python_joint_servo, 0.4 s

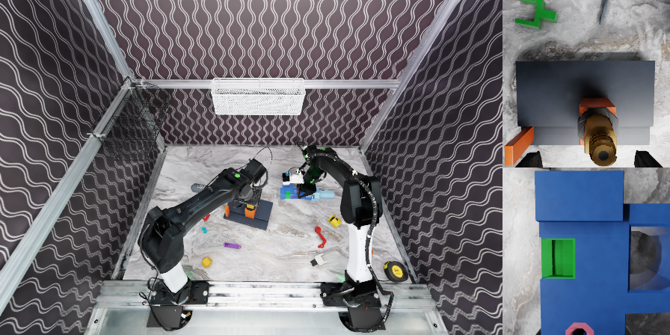R joints 12 127 104 -70 -17 -74, 398 -167 63, -10 28 -96, 99 -7 -12, 39. L joints -40 99 85 -56 -8 -25, 317 66 160, 36 -9 -93, -24 -97 0, 62. Camera -104 45 890, 62 1 -79, 1 -100 0
right.servo_j([0.212, 2.214, 1.816, -1.216, -0.289, -1.284])
right.gripper.move(0.039)
left.servo_j([-0.704, 1.730, 1.481, -0.972, -0.144, -0.444])
left.gripper.move(0.062)

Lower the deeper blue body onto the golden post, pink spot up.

right.servo_j([0.338, 2.006, 1.819, -1.291, -0.291, -1.079])
right.gripper.move(0.000)
left.servo_j([-0.571, 1.468, 1.357, -1.049, -0.143, -0.369])
left.gripper.move(0.063)
